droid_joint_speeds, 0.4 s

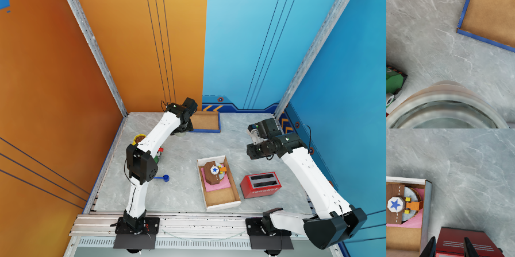R joints 16 73 78 -70 1 2, 271 -228 234, 41 10 -91, 25 -97 0, 31. L joints -30 121 126 -78 -18 -44, 427 119 205, 40 13 -91, 29 -96 -1, 74. Camera -123 40 882, 64 1 -77, 1 -100 0

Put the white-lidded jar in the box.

[0.00, 0.00, 0.00, 0.00, 0.00, 0.00, 0.66, -0.52, -0.09, -0.24, -0.10, -0.08, -0.46, 0.65]
